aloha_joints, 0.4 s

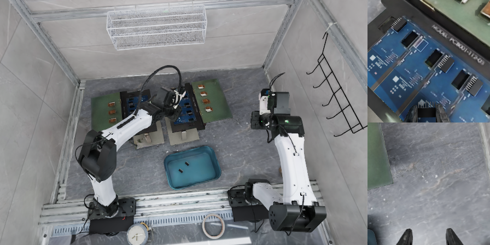R joints -7 61 66 -61 -1 -2, 268 -336 244, 55 -6 -83, -10 -99 1, 32. L joints -38 110 85 -26 1 4, 404 -9 145, 49 -41 -77, -66 -76 -2, 19. Camera -112 -12 973, 47 -2 -88, -8 -100 -1
[-0.657, 1.913, 1.479, -0.451, 0.024, 0.064, 0.21, -0.126, 1.072, 1.159, -1.061, -0.014, -0.026, 0.36]

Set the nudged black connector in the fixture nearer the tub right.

[-0.828, 2.258, 2.065, -0.854, -0.561, -0.669, 0.13, -0.126, 1.072, 1.159, -1.061, -0.014, -0.026, 0.37]
